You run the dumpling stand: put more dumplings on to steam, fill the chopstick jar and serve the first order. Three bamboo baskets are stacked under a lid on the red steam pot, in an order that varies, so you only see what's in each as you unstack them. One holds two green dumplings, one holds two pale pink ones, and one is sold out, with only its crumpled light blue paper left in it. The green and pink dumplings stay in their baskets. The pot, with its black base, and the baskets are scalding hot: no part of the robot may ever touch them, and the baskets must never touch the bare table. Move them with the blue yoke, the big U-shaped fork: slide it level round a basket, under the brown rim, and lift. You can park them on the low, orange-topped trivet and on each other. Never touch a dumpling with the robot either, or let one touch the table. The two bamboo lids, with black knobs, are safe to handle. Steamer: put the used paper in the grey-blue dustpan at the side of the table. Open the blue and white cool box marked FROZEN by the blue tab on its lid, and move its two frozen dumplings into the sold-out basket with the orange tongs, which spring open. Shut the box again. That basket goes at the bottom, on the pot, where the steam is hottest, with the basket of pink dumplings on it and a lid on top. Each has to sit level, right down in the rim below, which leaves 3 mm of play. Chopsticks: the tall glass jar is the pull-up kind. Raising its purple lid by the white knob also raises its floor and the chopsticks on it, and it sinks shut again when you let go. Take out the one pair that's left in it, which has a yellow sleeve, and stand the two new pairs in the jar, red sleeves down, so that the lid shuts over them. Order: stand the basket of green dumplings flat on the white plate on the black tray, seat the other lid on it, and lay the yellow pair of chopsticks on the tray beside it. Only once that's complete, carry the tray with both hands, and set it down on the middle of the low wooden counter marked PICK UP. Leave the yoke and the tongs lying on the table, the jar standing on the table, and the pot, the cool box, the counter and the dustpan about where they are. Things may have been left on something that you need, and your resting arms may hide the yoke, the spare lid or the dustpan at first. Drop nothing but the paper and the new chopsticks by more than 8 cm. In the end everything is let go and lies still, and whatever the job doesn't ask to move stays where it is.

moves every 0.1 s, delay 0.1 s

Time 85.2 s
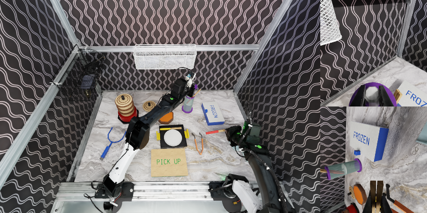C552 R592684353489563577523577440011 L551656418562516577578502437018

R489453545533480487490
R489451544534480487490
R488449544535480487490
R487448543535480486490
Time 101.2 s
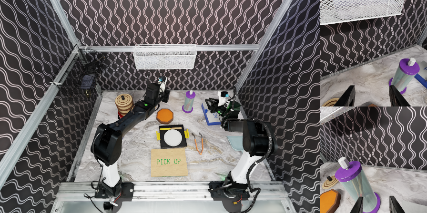C552 R575681407449511585584529546036 L507656406543530585590497456045

R497508488496506491500 L461516492487494506500
R499508488496507491500 L462514490487494505500
R500510487496508490500 L461515490487494505500
R500514485495510489500 L454514490486492505500
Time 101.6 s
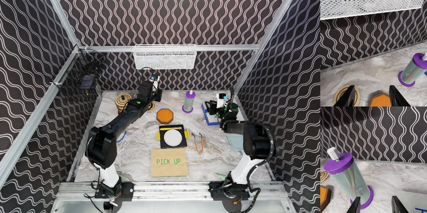C552 R577685406459519589590524536039 L495656405535538585593497463045

R498509487497506491500 L463510492489494504500
R500508488497507491500 L464507491489494504500
R502509487497508491500 L463505491489494504500
R501511486496509489500 L456504490488493504500
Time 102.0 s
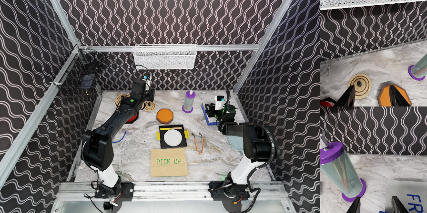C552 R578690404470527592595517526039 L483657404527546585596497471045

R499507488497506492500 L464504491491495503500
R500506488497506492500 L465504489490495503500
R502506488497507492500 L465506489489495503500
R501509486496508491500 L458507489488494504500
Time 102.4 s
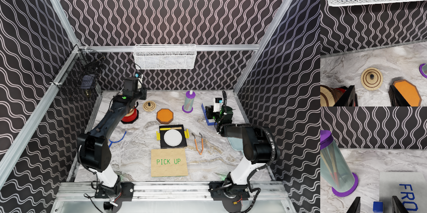C552 R579694402481533593598510517039 L471655404519551584598497480045

R499505488497505493500 L467507490490496503500
R499507490498503494500 L467509488489496503500
R499508491499502495500 L466509487488497503500
R497510491500501496500 L460508487488496504500
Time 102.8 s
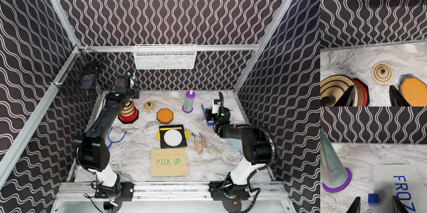C552 R581697400490537592599504509039 L459654403512557581599498488045

R495508492 L467509489489496503500
R494504494 L472513489489497503500
R494501496 L477515489489498503500
R493500496 L477516490489498503500
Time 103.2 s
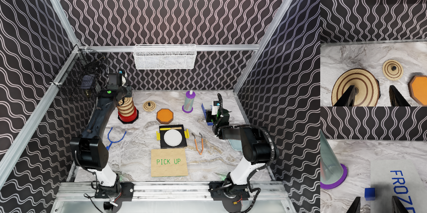C552 R582699399493538592600502507039 L448653402505561579600499494045

R492500496501497499500 L476516491489498503500
R492501496501497499500 L481518492489499502500
R493501496 L488520493490500502500
R496499498 L493525495490501501500
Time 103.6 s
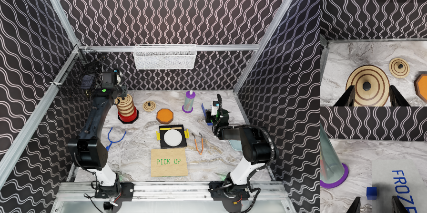C552 R581700398492538592600501508039 L441651400501563578600501499045

R498498499 L495529495490501501500
R498497500 L495530496491501501500
R498498500 L494533496491501501500
R498499500 L494535496490500501500
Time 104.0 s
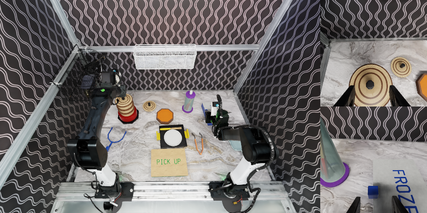C552 R580700398492538592600500508039 L440651400500564577600501499045

L495535496491500500500
L496530497492501500500
L497529497492501500500
L498526497493501500500
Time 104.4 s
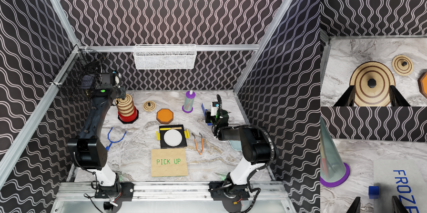C552 R580699398492537592600501509039 L439654400499565576600501500045

L499525497493501500500
L499526497493501500500
L499522497493501500500
L499516499495501500500
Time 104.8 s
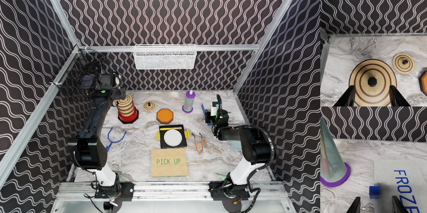C552 R580699398491537592600501509039 L439657399500567574600501500045

L500510499496501500500
L500506498
L500503497
L500502498
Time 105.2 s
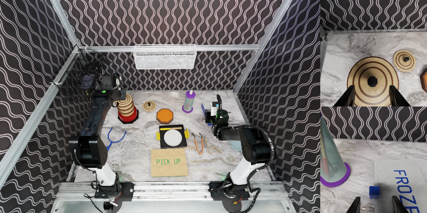C552 R580699398491537592600501509039 L439660399500569572600501499045

hold
hold
hold
hold
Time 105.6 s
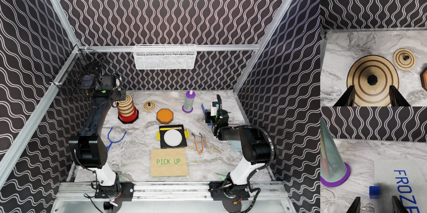C552 R580699398491537592600501509039 L439660399500570571600501498045

hold
R499506506
R497511512502500500500
R497512513
R498514514
R500507515
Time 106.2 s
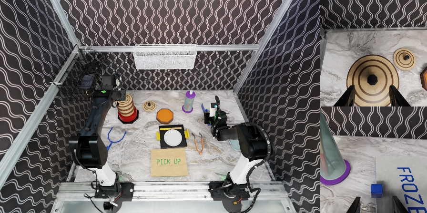C552 R579704399491539592600501510039 L439660399500570571600501498045

R500503516503501500500
R500502514
R501502513
R502503513
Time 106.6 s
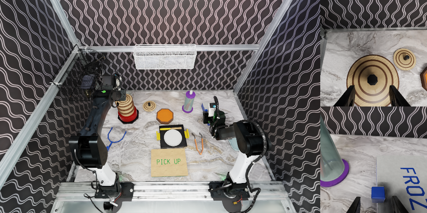C552 R578706401490538592599501510039 L439660399500570571600501498045

R502505514
R502506514
R503503510
R503501506500501500500
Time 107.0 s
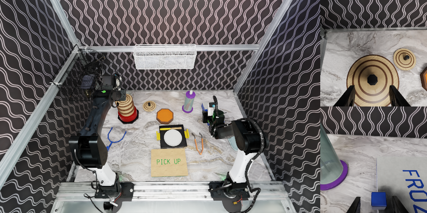C552 R578708404490538592599501510039 L439660399500570571600501498045

R503500505
R503500505
R503500505
R503500505
R503500505500501500473
R502500504500501500473
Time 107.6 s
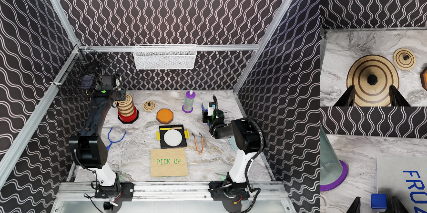C552 R578708404490537592599501510033 L439660399500570571600501498045

R501503502499501500485
R500503501499500500495
R500503501499500501495
R500503501499500501495
R499503501499500500505
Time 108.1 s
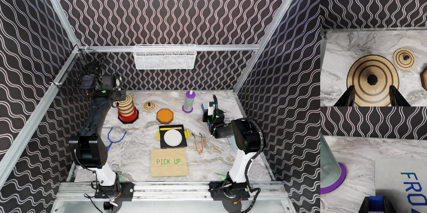C552 R579707405491537592600500509018 L439660399500570571600501498045

R499503500
R500503499
R501503499
R500503499
R500503499
R500502499
R500502499
R500503499
R500503499
R500502499
R500502499
R500502499
R500502499
R500502499
R500502499
R501502499
R500502499
R500502499
R500502499
R500502499
R500502499
R500502499
R501502499
R501502499
R501494500500500505500
R502487501499499510500
R502481500499499517500
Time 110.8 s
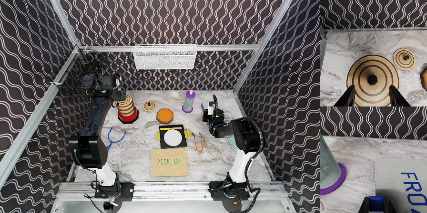C552 R579707405491537592600501509018 L439660399500570571600501498045

R503475500498498524500
R504472499498498528500
R506470499498498530500
R507469498498499531500
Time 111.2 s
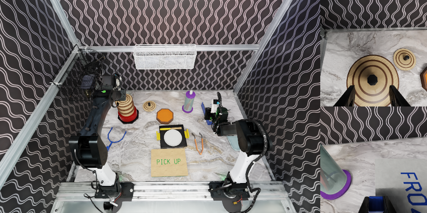C552 R580702406484537592598519510018 L439660399500570571600501498045

R509469498498499531500
R511470498498498531500
R512471498498498531500
R513472498498498531500
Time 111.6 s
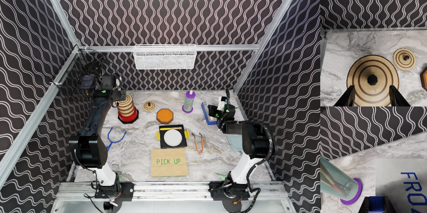C552 R584695406474533591589545509018 L439660399500570571600501498045

R514472498498498530500
R516479500499498530500
R517485502499498530500
R518487502499498530500
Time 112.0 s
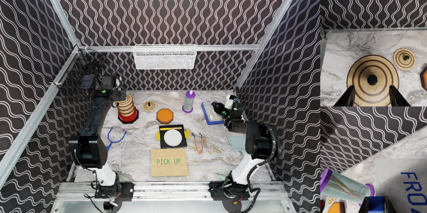C552 R589689407465527590572569507018 L439660399500570571600501498045

R519488502499498529500
R519490501498498528500
R519491500498498528500
R520493500498498528500
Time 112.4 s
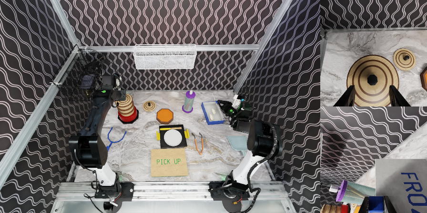C552 R596685408458517589549587506018 L439660399500570571600501498045

R521495500498498528500
R521497499498498528500
R521498499498498527500
R520500499498498527500
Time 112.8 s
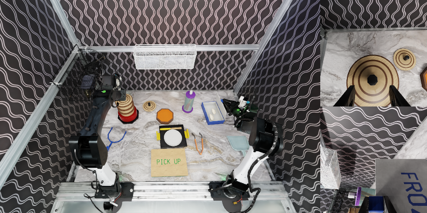C552 R604683408455507589523597504018 L439660399500570571600501498045

R519502498498498525500
R513502498499498519500
R510504497499498516500
R509504497499498514500
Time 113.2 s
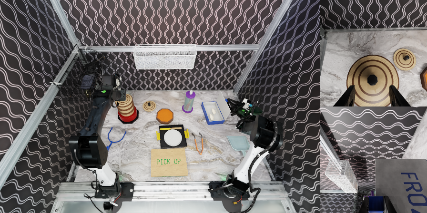C552 R611683409454498589499600501018 L439660399500570571600501498045

R508505497499498513500
R505504497500499509500
R504505497500499508500
R503505497499499507500
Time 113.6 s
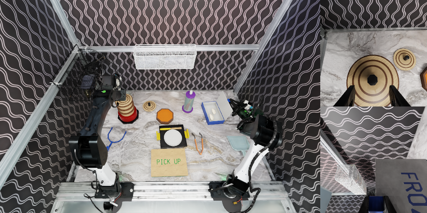C552 R614684409455494589486599500018 L439660399500570571600501498045

R503505497500498506500
R499502497500499503500
R496500496
R495499496500499499518
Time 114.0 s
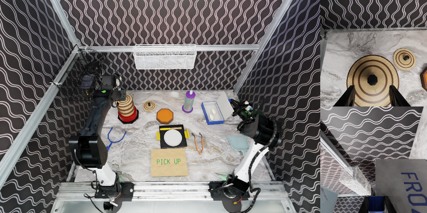C552 R616685409455491589480598499018 L439660399500570571600501498045

R496500496500499499518
R497499496500499499512
R497495496502500498500
R498493496503500497500
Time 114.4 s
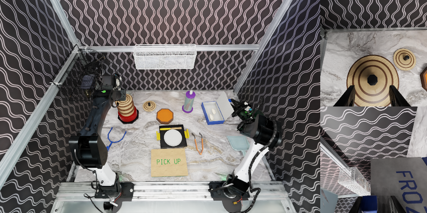C552 R615687409455494589478597496035 L439660399500570571600501498045

R498492496504500497500
R498492496504500497500
R498492497504500497500
R498492498503500498500
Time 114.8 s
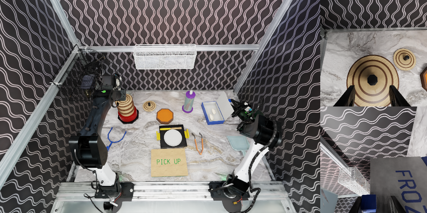C552 R615687409455493589478598496035 L439660399500570571600501498045

R499493498503500498500
R499493499502500498500
R500493500
R500493500
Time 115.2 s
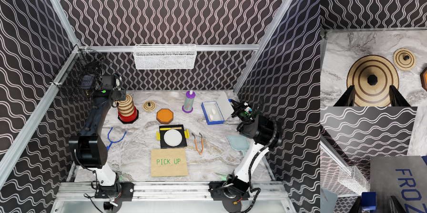C552 R615686408455493589479598497035 L439660399500570571600501498045

R501494501
R501496501
R501498501
hold
